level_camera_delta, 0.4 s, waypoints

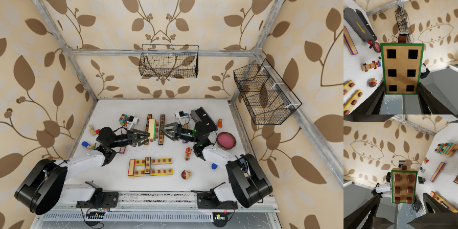R -44 596 381, -98 -6 18, 0 94 33, 89. L -117 610 354, 99 -5 15, 0 -95 -30, 63. Camera 867, 0 78 63, 100 0 0

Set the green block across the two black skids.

R492502500499500499501 L499495503502500499475
